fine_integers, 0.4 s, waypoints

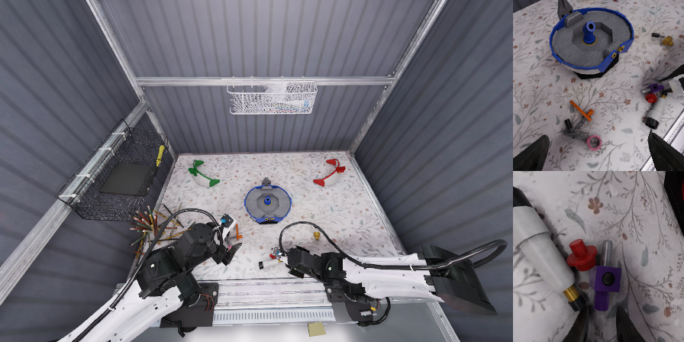R 120 -70 16, 43 40 -81, 88 -38 28, 26. L 153 151 178, 55 -52 -65, -69 -73 0, 89. Camera -59 56 792, 64 -1 -77, -2 -100 -1
11970,-6984,1635,-23743,-17016,-9289,2572,15282,15133,17784,24184,-9625,11054,8935

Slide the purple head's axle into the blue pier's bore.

12127,-6409,1636,-24207,-16443,-9300,2507,15393,15006,17984,24055,-9626,11203,8980
